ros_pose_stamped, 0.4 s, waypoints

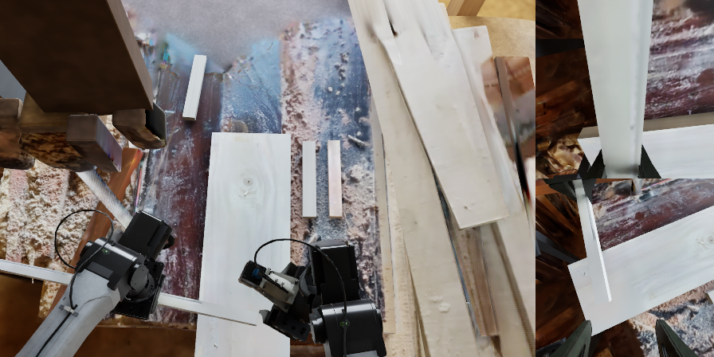R 224 -106 226, 23 54 -81, 92 -39 -1, 59. L 234 130 131, -4 1 -100, 98 -17 -4, 21. Camera 91 -101 1076, 38 1 -92, 3 -100 0
right_pose: {position: {x: 0.2241, y: -0.1060, z: 0.2262}, orientation: {x: -0.794, y: -0.523, z: -0.256, w: 0.174}}
right_gripper: {position: 0.0587}
left_pose: {position: {x: 0.2335, y: 0.1297, z: 0.1308}, orientation: {x: -0.766, y: -0.642, z: 0.011, w: 0.016}}
left_gripper: {position: 0.0210}

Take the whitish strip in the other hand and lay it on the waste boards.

right_pose: {position: {x: 0.2155, y: -0.0563, z: 0.1945}, orientation: {x: -0.723, y: -0.603, z: -0.256, w: 0.220}}
right_gripper: {position: 0.0581}
left_pose: {position: {x: 0.2393, y: 0.0824, z: 0.1468}, orientation: {x: -0.764, y: -0.645, z: -0.002, w: 0.010}}
left_gripper: {position: 0.0004}
